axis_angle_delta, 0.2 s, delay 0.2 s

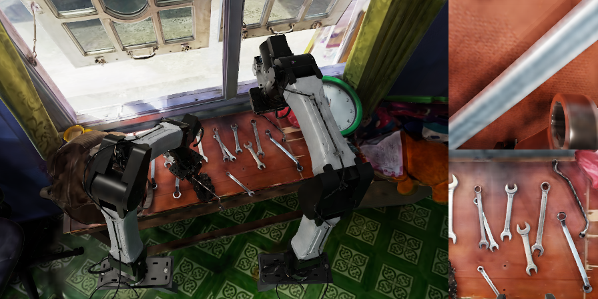R 395 -138 261, 39 10 -91, 22 -98 -1, 28. L 293 80 17, -12 -14 -98, 76 -66 0, 23. Camera -99 -10 848, 52 -2 -86, -3 -100 1

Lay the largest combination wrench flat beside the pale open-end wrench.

right position: 0.6 -0.2 -1.6; rotation: -0.33 0.93 -0.18 1.0; gripper: 2.8
left position: 0.0 0.0 1.7; rotation: 0.92 -0.40 -0.02 0.4; gripper: 2.4
